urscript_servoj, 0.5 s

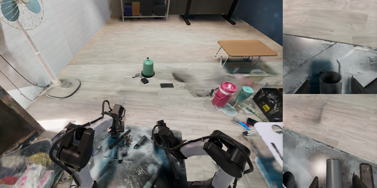R joints 45 102 35 28 16 23, 323 -51 24, 72 35 -60, 32 -94 -16, 42. L joints -19 105 65 -36 -5 -20, 358 204 23, 26 0 -97, 3 -100 1, 52. Camera -84 55 848, 68 -2 -73, -3 -100 0
servoj([0.7783, 1.7727, 0.6066, 0.4898, 0.2714, 0.4034]) # right
rq_move(137) # right
servoj([-0.3263, 1.8304, 1.1307, -0.6281, -0.0836, -0.3484]) # left
rq_move(112) # left

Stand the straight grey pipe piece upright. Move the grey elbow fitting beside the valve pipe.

servoj([0.7875, 1.7978, 0.6063, 0.5142, 0.2683, 0.4016]) # right
rq_move(140) # right
servoj([-0.3263, 1.8462, 1.1280, -0.6134, -0.0836, -0.3463]) # left
